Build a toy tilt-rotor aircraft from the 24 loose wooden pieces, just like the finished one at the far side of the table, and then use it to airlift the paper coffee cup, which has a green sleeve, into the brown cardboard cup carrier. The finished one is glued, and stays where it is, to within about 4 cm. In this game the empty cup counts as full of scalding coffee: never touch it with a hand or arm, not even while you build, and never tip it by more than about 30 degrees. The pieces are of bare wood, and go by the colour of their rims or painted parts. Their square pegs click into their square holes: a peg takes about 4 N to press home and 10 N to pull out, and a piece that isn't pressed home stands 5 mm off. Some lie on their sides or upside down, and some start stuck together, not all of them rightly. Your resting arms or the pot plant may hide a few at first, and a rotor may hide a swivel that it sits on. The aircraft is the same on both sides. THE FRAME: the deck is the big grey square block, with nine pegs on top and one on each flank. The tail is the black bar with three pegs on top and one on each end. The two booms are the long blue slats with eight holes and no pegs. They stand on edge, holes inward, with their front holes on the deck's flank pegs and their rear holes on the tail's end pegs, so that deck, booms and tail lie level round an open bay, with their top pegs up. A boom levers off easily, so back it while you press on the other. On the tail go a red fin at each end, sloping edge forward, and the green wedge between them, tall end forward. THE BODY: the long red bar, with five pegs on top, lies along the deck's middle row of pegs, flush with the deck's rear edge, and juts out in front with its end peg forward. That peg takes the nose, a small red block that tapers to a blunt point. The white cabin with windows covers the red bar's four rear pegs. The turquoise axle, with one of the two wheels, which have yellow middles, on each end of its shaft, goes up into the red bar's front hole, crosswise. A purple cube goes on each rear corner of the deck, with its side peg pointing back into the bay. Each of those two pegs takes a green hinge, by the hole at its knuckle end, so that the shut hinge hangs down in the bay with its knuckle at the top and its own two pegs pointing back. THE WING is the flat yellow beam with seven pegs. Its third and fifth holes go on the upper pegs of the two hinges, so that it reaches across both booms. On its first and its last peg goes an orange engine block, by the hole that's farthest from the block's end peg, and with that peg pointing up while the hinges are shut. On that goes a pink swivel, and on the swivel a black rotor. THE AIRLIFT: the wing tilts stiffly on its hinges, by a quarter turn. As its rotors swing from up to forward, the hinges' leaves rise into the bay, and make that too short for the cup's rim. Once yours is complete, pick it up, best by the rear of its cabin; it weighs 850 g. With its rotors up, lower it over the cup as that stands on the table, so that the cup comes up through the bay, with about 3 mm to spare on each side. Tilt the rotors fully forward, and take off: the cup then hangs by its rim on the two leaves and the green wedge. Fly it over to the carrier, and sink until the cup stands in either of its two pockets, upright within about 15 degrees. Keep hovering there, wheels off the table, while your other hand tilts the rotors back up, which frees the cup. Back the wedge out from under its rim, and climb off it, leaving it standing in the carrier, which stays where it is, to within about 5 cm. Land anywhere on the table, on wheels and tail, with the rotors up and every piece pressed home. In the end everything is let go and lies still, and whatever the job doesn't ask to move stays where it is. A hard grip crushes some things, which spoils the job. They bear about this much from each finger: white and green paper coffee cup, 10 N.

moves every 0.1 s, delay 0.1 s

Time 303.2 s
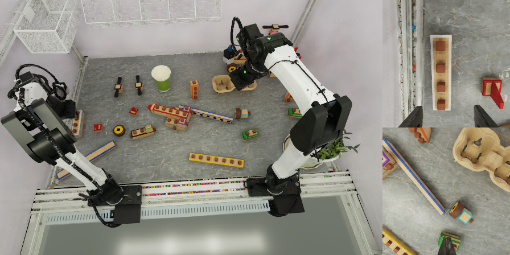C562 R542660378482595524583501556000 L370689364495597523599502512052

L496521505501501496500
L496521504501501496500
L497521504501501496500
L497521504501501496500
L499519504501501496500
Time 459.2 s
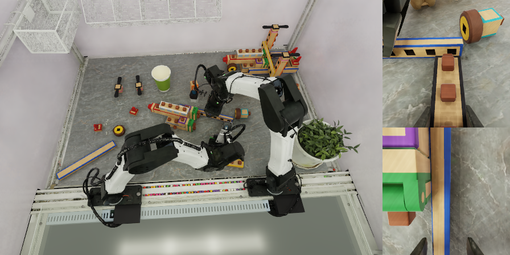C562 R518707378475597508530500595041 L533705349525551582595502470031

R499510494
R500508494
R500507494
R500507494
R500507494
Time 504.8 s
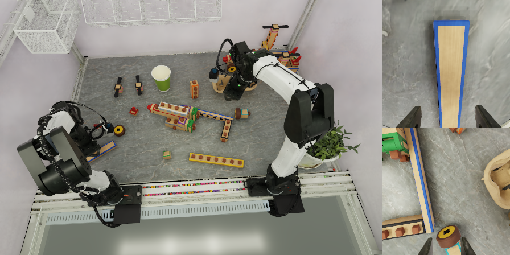C562 R536680381476596516544496590029 L398702331500600499558499419054

L502499497
L501499498
hold
hold
hold
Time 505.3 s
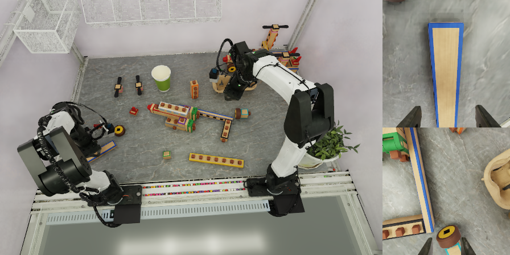C562 R536680381476596516544497590029 L398702331501600498558498419054

hold
L499505501501500500500
L499511502502500499500
L498516502
L498516504
L497513506
L498512506
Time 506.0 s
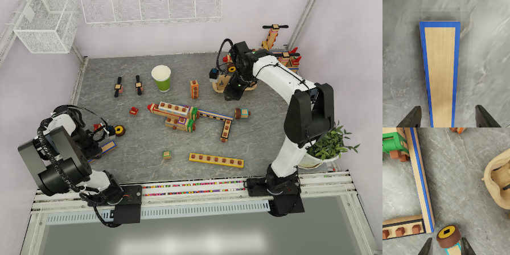C562 R536680381476596515544497590029 L399706329502600499559498419055

L498511506
L499512505
L499511505
L499511505
L499511505
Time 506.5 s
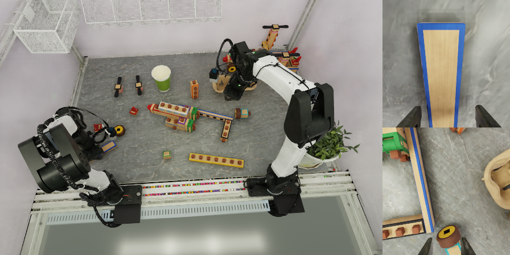C562 R536680381476596515544497590029 L399708330502600499559499419055

L499509505
L499506505
L499504505
L500504504
L500504504
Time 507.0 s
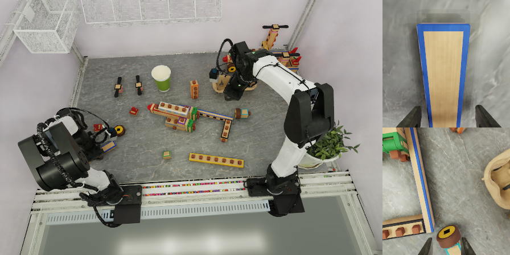C562 R536680381476596515544497590029 L398710330501600500559499419055

L500504504
L500503503
L500502502
hold
hold
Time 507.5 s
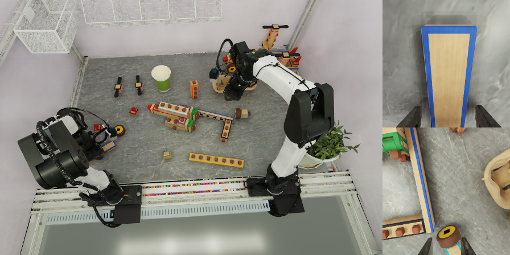C562 R536680381476596515544497590029 L398710331502600501559500419055

hold
hold
L501500499500501500460
L501500499500501500460
L500500500500501500465
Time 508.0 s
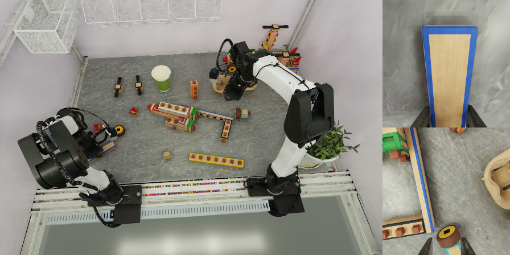C562 R536680381476596515544497590029 L398711331502600500559499419031

L500500500500501500470
L500500500500501500470
L500500500500501500470
R493495495506502505500 L499489500500500500490
R485491489512504510500 L498479501
R481484485515505514506 L496466509502499501490
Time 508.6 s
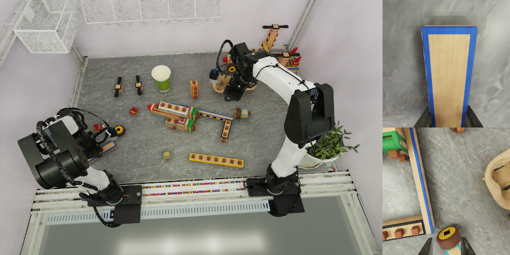C562 R537683377475595517547496588030 L398709330503600499558498418031

R476472490519506517506 L492456520504498503490
R473469497519505519500 L492454524505497503490
R475474497517504519500 L493457524505495503490
R477478495515504518500 L494459523505494503490
R477477494515503518500 L493458525506493503490
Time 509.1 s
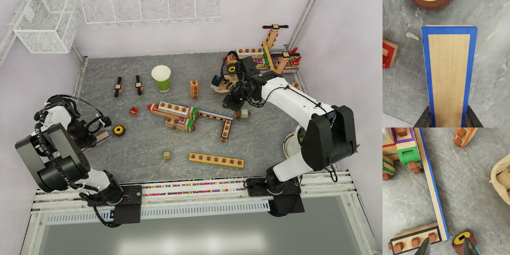C562 R533679371462586534554490584034 L394694340498600507558507419031

R480477497513502516500 L494467520505494502490
R480476497513501517505 L495467520505494502490
R480476495513501518505 L496467521505493502490
R480477489513501519500 L495461527506493502490
R481476493512500516500 L495467523506493502490
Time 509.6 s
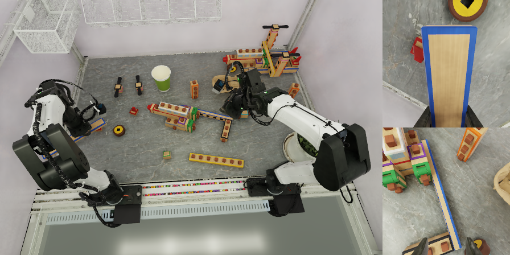C562 R530678366453577543558491581039 L392683348495599513560513421031

R482475494512500517500 L496466521506493502490
R482475494513499518500 L498465519506493502490
R482478488513499520500 L497458524508493502490
R483476492512499517500 L496464521508493502490
R483474492512498518500 L498464519508493502490
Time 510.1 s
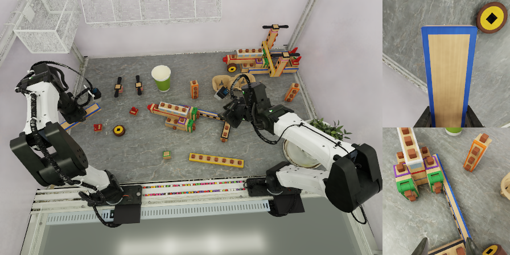C562 R527677360442564550560493579039 L390670357491597522562522425031

R483473491512498519500 L500463518507493501490
R484476486513498521500 L500455522509492501490
R485475489511497518500 L499462519509493501490
R486474490511497518500 L501462517509492501490
R486473490512497519500 L504461516509492500490
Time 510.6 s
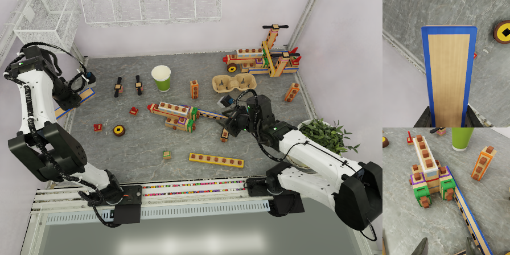C562 R526676354434553553561497579039 L390659363489595528565528429031

R486477484512496521500 L505453521512492501490
R487477488511496518500 L503460517511492501490
R483475496510497516500 L506461516512491500490
R479475503510497515500 L509461517512490498490
R478479504510497514500 L511454521515489498490
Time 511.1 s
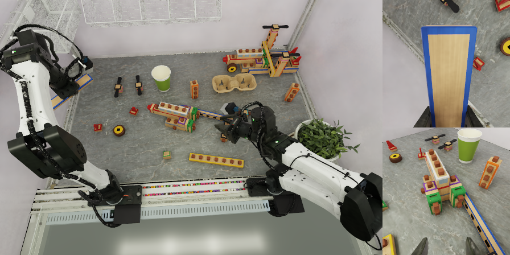C562 R523676349425539554559501581039 L393646369487592538568536436031

R483480505509498512500 L508461518514490499490
R488477505509499510500 L511463517515489497490
R492472505509500509500 L515463518516488495490
R493474504508500508500 L517458521518488495490
R494478503507500506500 L521456524521487493490
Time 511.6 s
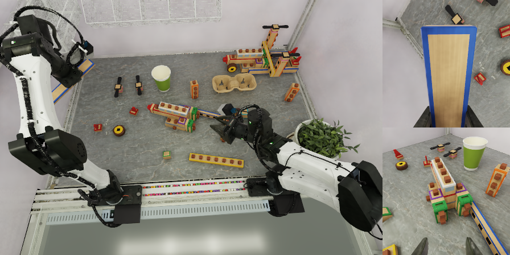C562 R520676350423535553558503582039 L402635376489586550574541446031

R495479503507500506500 L523457525522486490490
R496482503506500505500 L518462523521486491490
R498485503504500504500 L521458525523486489490
R498490501503500502500 L525456526525486487490
R499494501 L521457522524488489490
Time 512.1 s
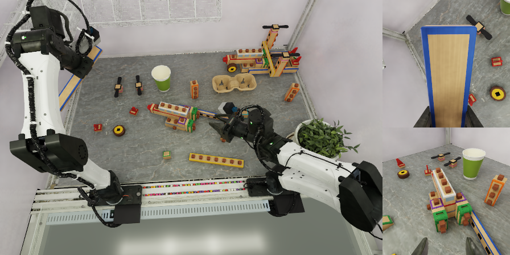C562 R519672350421529555557502582039 L411631382493581558582537457031

R499497501 L525459521525487486490
R500498501 L528461520525486483490
L523466517521489486490
L527466518522489483490
L529467518522488480490
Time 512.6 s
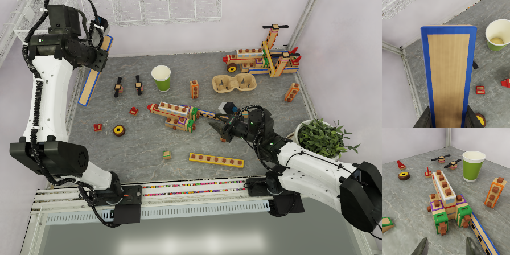C562 R518672350421528555557502582039 L424628387500573568590529468031

L522468514520489483490
L528467514521490480490
L530467514522489478490
L524468512520491481490
L529467512520492479490
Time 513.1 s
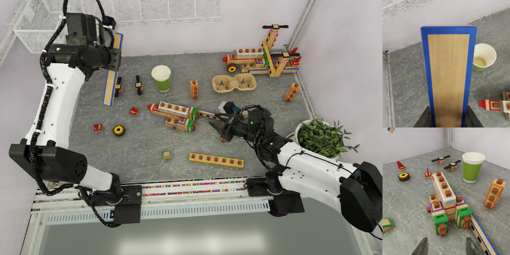C562 R518671350421527555557501582039 L438631389510566574597512477031

L531467514521491475490
L524468511519492479490
L529468510519493477490
L531466511520492474490
L525466509518493477490
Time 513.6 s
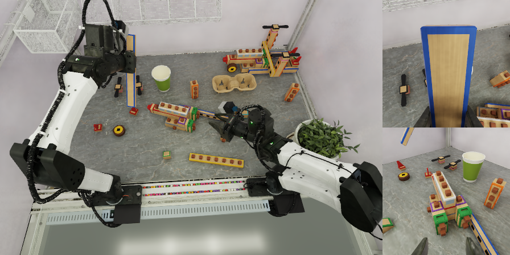C562 R518671350421528555557502582039 L450635390519559578598493481031

L529468509518494475490
L531468510518493472490
L525468508517494476490
L530469506516495474490
L530469507517495472490
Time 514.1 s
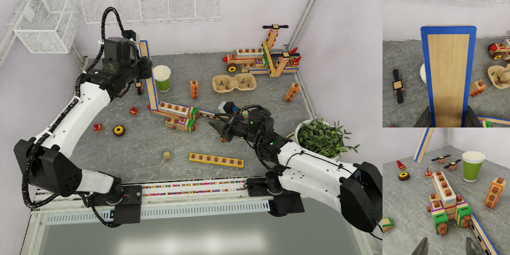C562 R518671350421528555557502582039 L461640391527553581596476483031

L525469506516495474490
L528472504516496473490
L528471504516496471490
L526471504516496472490
L526474502515497471490
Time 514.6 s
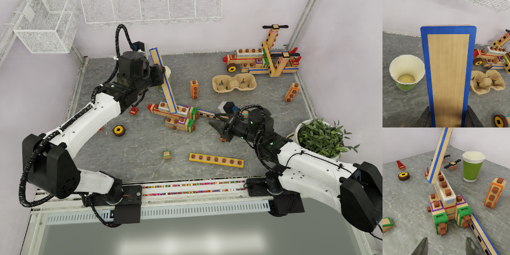C562 R518671350421528555557502582039 L472649389537545581589457483031

L526475503515496470490
L524477503514497472490
L524483501513498472490
L523486501513498472490
L519483501513498474490
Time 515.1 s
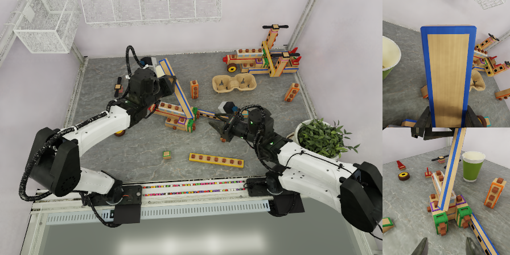C562 R518671350421528555557502582039 L482660385547534582576438482031

L517484497512498473490
L515482494513498472490
L512477495513498474490
L510477492512499474490
L507471492513498474490
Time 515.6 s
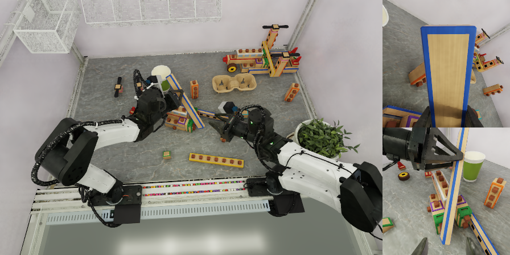C562 R518671350421528555557502582039 L487671380552527581566427481031

L506472490513499475490
L506470494512498478490
L503466496511498479490
L502463497511498480490
L501465496511498481490
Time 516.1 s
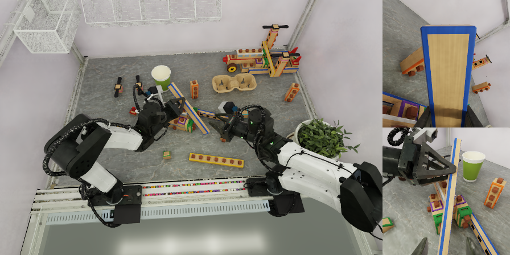C562 R518671350421528555557502582039 L489674374557517581555419479031

L501469496509498483490
L501470497509498484490
L500469498509498484490
L500470498509498484490
L500471498508498485490
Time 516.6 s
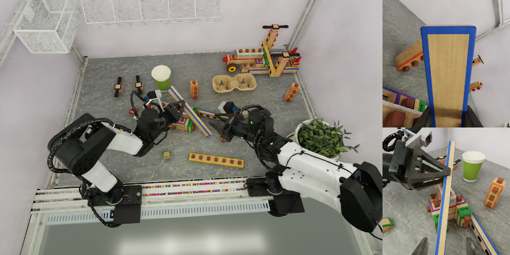C562 R518671350421528555557502582039 L489675371558514580550416478031

L500469500508498486490
L500467503509498487490
L500468504509498488490
L500469504508498489490
L500471504507498490490
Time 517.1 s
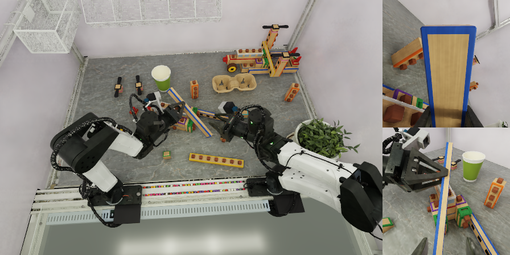C562 R518671350421528555557502582039 L489675370559511580548415477031

L500471504507498490490
L500472504508498491490
L500474503507498492490
L500478503506498493490
L501484502504499495490
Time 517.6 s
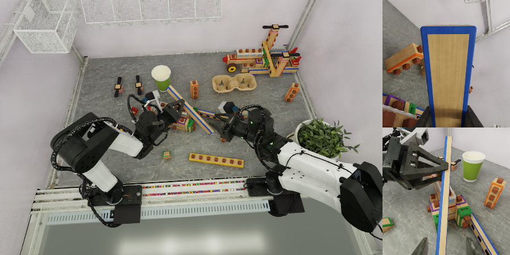C562 R518671350421528555557502582039 L489671371558505582543413474031

L501488501503500497490
L502492501
L502495500
L501496500
L501498499
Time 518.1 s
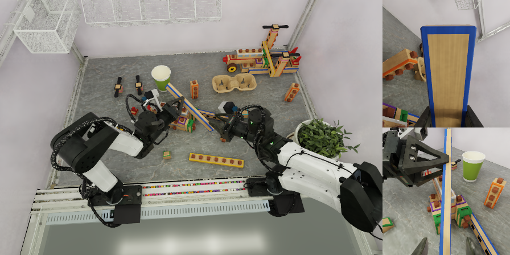C562 R518671350421528555557502582039 L489668372557501582540413472031

hold
hold
hold
L500502500
L500502500
L500502500
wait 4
R496502503499501501500 L500502501
R492504505499501503500
R487505508
R485503510500501503500 L500502500
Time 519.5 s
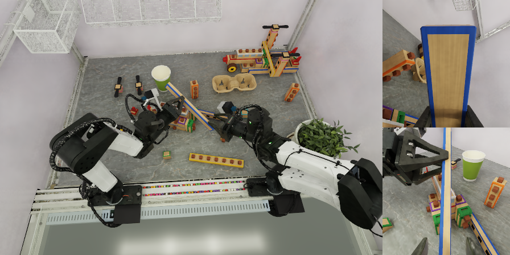C562 R517674351421530554558502582039 L489667372558500582540413472031

R484499511501501503500 L499502500
R484495513502501504500 L499502500
R483494514503501504500
R483495514502501504500
R483497512502501504500
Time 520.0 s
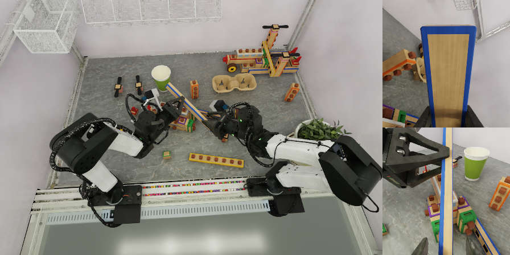C562 R510677356422530554558502582039 L489668372558501582540413472031

R485496511502501504500
R488496508501501503500
R490496508501501503500
R491497507501500503500
R491501506
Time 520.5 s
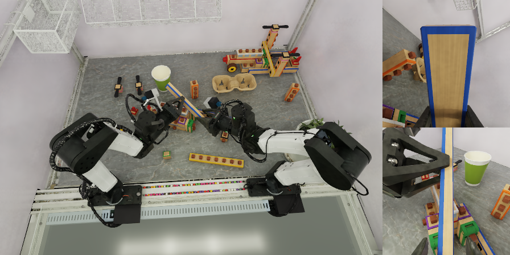C562 R506676359422528555558502581039 L489668372558501582540413472031

R491502505
R491500504
R491499504
R493499503
R495500502
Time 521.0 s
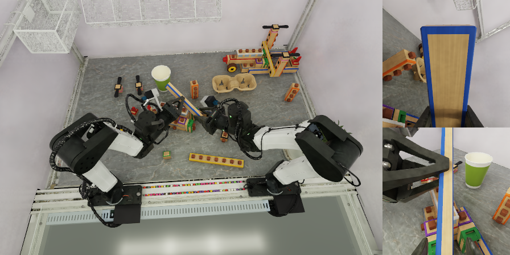C562 R504677361421528555558502582039 L489668372558501582541413472031

R497500500
R497500499
R497501499
R497501499
hold
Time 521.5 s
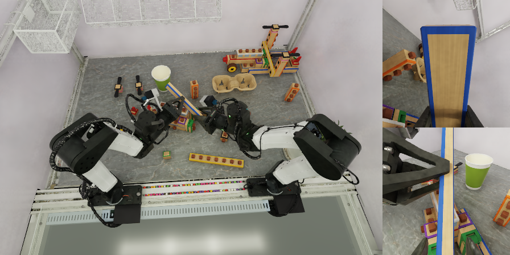C562 R503677361421527555558502582039 L489668372558501582541413472031

hold
hold
R500500500500500500461
R500501500500500500461
R500501500500500500484
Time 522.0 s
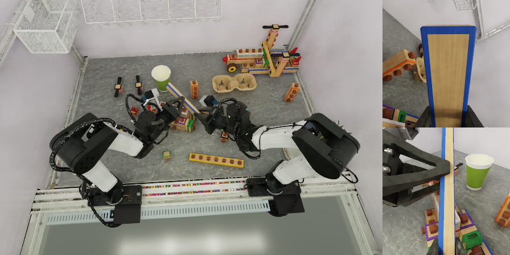C562 R503677361421527555558503581015 L489668372557501582541413472031

R501501500499500500485
R501501500500500500485
R501501500500500500485
L501500499500500500515
L501500499500501500515
L501500499500500500514
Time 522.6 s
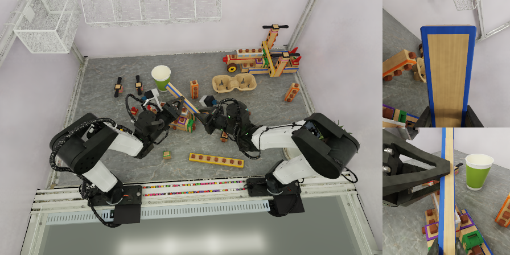C562 R503677361421527555558503581015 L489668372557501582541413472045

hold
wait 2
L496500494
R499500499 L491500488
L488490483
L487480482
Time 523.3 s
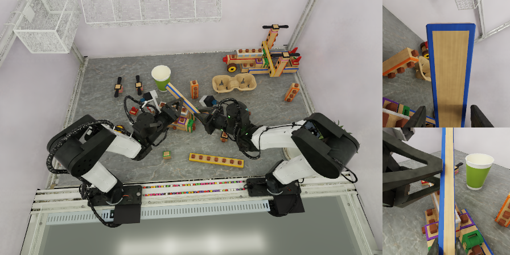C562 R503677361421527555558503581015 L486665367558499582540413471045

R500510494498497494490 L489473483
R500520489495494488490 L490477484498500502500
R500524483493491482490 L489487484494500505500
R500521479492488479490 L488494484492499507500
R500509477493487481490 L499499502493499513500
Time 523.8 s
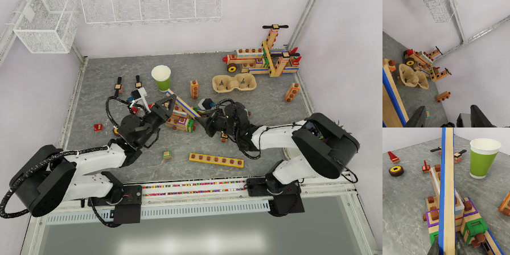C562 R504683358423542548553501585015 L481648359558491581535413465045

R501504476494487483490 L513501520495499518500
R503506476494488485490 L520503529496499519500
R505511474493488485490 L523499532499500520495
R507513472492488485490 L521496532501500520495
R507511472492488485490 L523490535503501520500
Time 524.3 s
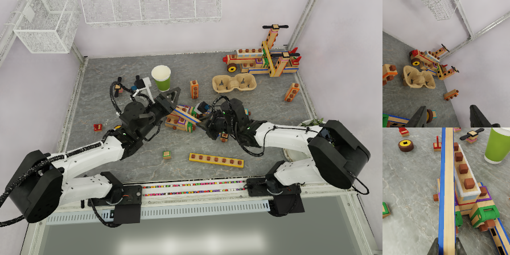C562 R505686351427557537544498590015 L488644369559503581551421466041

R507518472493488487490 L524491536503502521500
R507526473493488488490 L524494537503502522500
R508532474493488488490 L523496535503502521500
R510537478493490490490 L523499536503503522500
R512541481493491490490 L522501537503503522500
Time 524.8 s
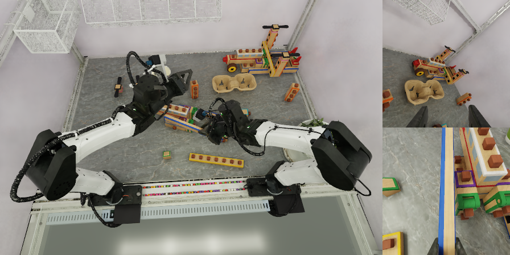C562 R508694345431567527535498594015 L498637383560511580566437459041

R512537484494492492490 L520501536503503521500
R507525493496493496490 L520504537503504521500
R506515501499495499490 L520506538503505522500
R505510503499496500490 L518507535502504520500
R503507499499496500490 L518510535502505521500
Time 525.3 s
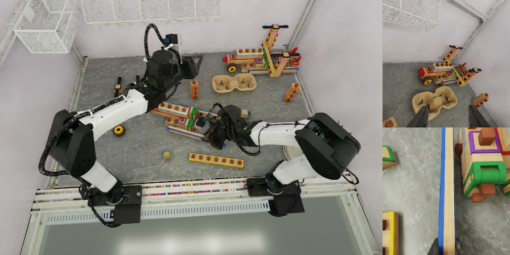C562 R510702345433571523532499595015 L506635396560518578575454453041

R502505495498496500490 L518512536503506523500
R502504494498497499490 L515513533502505520500
R502505493498497499490 L513518534503506521500
R503505493498497499490 L514522535502507523500
R503505493498497499490 L511519530502506519500
